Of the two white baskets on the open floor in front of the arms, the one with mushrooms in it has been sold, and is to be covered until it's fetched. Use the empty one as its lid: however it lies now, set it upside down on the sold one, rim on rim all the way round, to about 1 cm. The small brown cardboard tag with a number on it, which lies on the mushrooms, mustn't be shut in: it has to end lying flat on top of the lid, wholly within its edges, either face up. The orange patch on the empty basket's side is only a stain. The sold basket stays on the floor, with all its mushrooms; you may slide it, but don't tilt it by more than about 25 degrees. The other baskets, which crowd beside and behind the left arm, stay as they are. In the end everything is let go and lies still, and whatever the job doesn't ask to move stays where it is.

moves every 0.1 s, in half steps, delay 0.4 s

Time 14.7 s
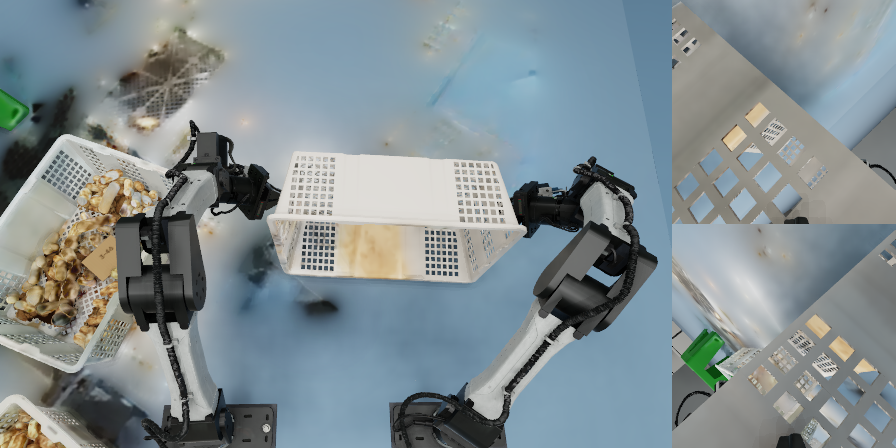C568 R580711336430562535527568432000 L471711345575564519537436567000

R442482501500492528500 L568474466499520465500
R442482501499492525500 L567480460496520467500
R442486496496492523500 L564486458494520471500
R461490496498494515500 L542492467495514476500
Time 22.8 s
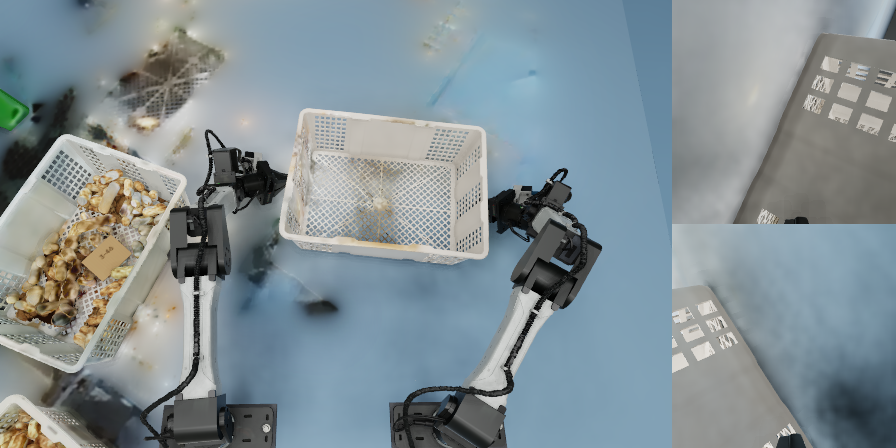C568 R592760361446561558530578445000 L468754378581543540529412538000

R505490503
R505492503
R506490506
R504490505
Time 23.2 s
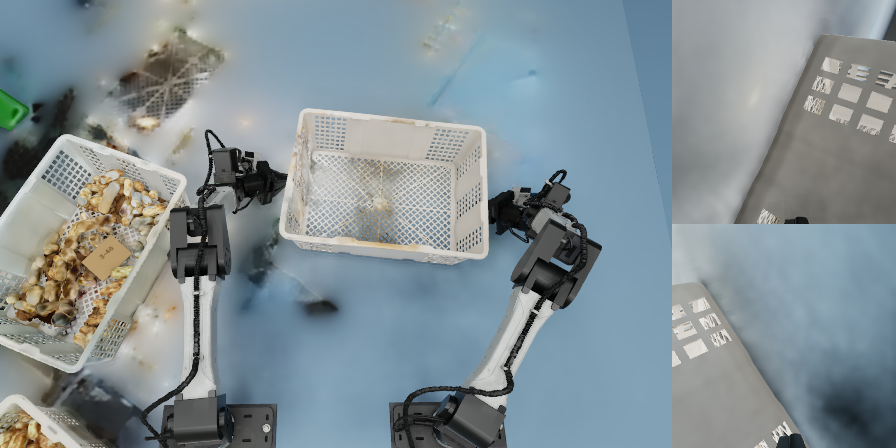C568 R591760360446561557529578445000 L468754378581543540529412538000

R504492505
R503496502
hold
hold
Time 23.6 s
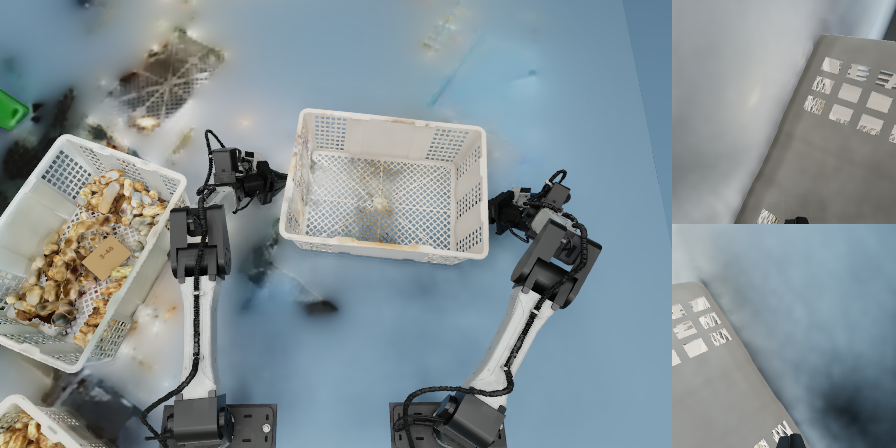C568 R591760360446561557529578445000 L468754378581543540529412538000

hold
R480494507499498502500 L513498498500502500500
R460484514499494506500 L526498492500506500500
R452486516499492506500 L536498491500508500500
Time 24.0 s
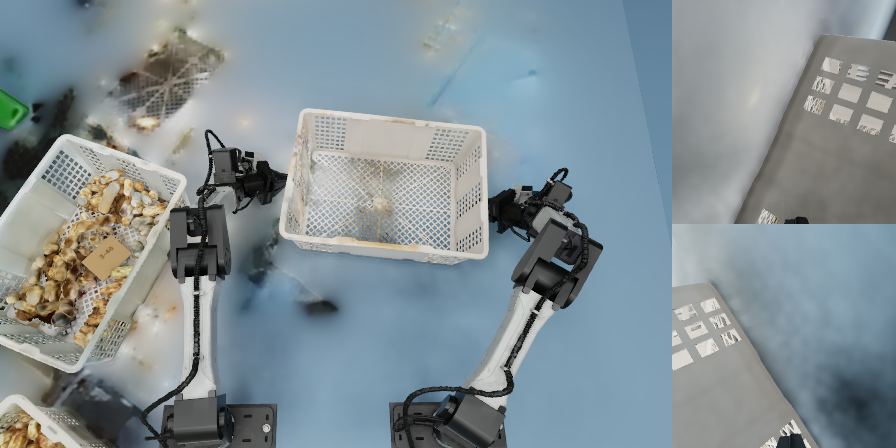C568 R592759361446561558530578445000 L468754378581543540529412538000

R450488515500492504500 L544500488500508500500
R456492512500492504500 L546498488500508500500
R464494507500494504500 L541498489500508500500
R472496505501494503500 L534500490500506500500
R475496504501494503500 L526498492
R451494497499490513500 L546494480499512495500
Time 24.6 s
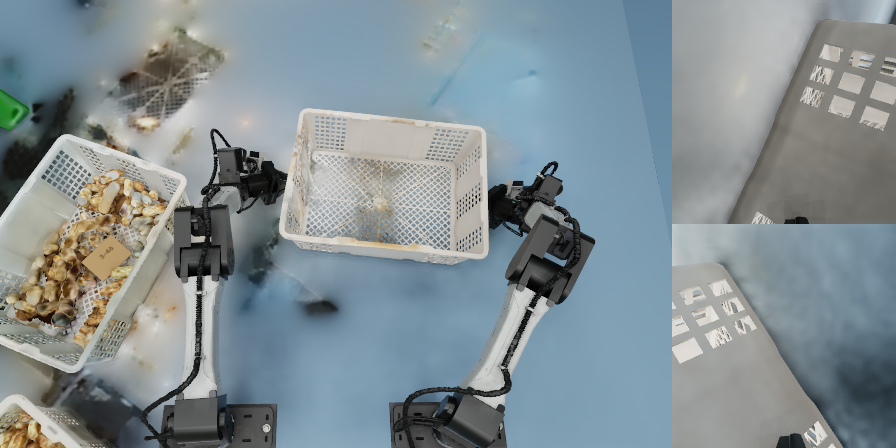C568 R585758363443561555531578446000 L472754378582543538530412537000

R426494492497486521500 L567492467497520489500
R405490489496480528500 L588486456495526485500
R383488486494476534500 L607482447495532481500
R388484486497478533500 L603468453499532481500
R392482483499478534500 L599456460504532481500
R401464487503478532500 L597440464508532482500
R410446492508478530500 L595426467513532482500
R415444483505478531500 L589424459511532481500
R418444478508478530500 L581422452509532480500
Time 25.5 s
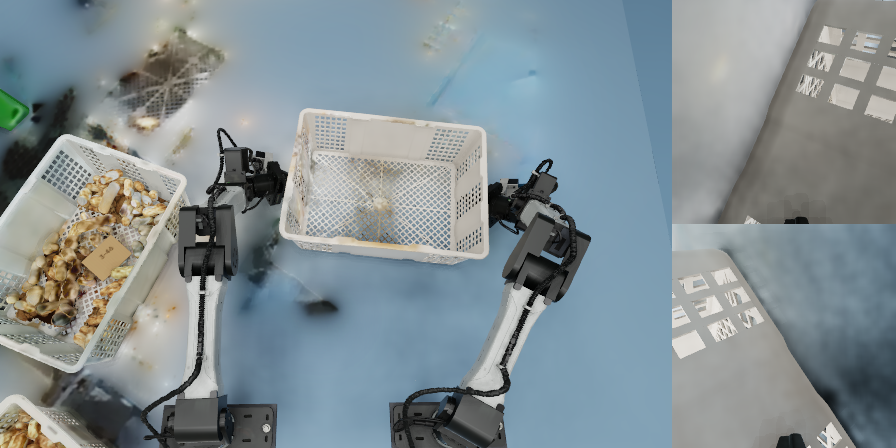C568 R583758364443561555532578446000 L475754377582544536531412536000

R415446467507478532500 L575416442507530481500
R412446456507478532500 L568410435508530479500
R410442455505478535500 L566404434503530479500
R407438460504476537500 L566396441503530479500
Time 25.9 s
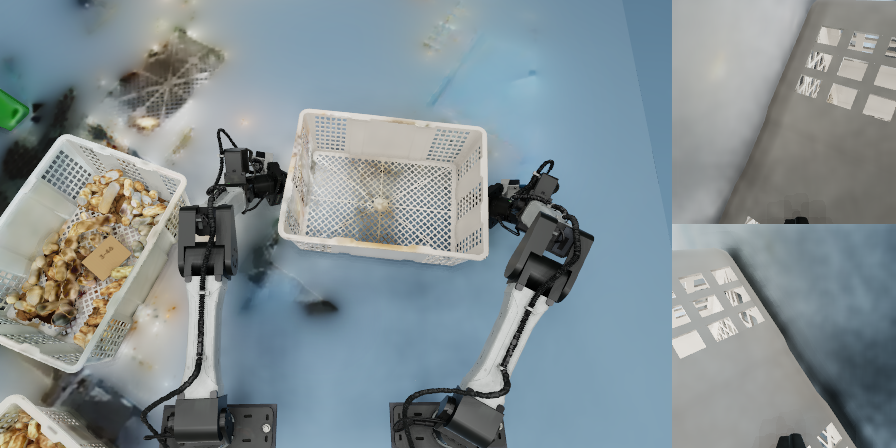C568 R583757363443561555532578446000 L475754377583543536531412535000

R410424471505476535500 L568378454506530478500
R412432477505478535500 L569380464506530478500
R413426475504478537500 L569368468507528476500
R413422470501480538500 L566360466507528476500
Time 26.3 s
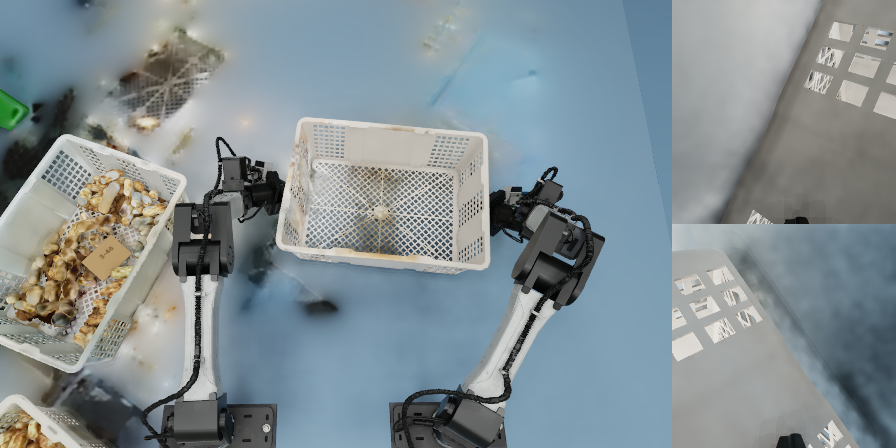C568 R583753356442562554531577445000 L474754369583545533532413538000

R413436470500480537500 L566370466507526476500
R415428467497480537500 L564362465507526476500
R416422470498480536500 L562358462504526477500
R414434469497482537500 L560370463504526477500
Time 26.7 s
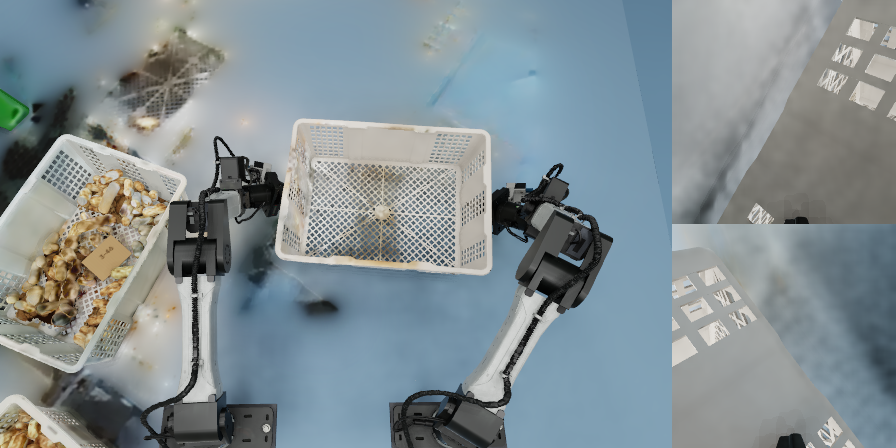C568 R583747355442561554533578447000 L474750366583546531533414539000

R417426468497482537500 L560364463504526477500
R421414480499480534500 L561352471506526478500
R420426482498482536500 L561366471504524477500
R426412492502482533500 L561352478507524476500
